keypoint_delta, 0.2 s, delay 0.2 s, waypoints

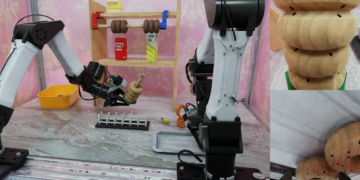R 229 333 637, 9 96 -26, 91 2 40, 64. L -33 293 937, 92 40 3, -20 51 -83, 20. Camera 358, 0 25 97, 100 0 0

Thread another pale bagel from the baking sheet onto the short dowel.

R501502498509503507499499507 L499501501502493510498504491
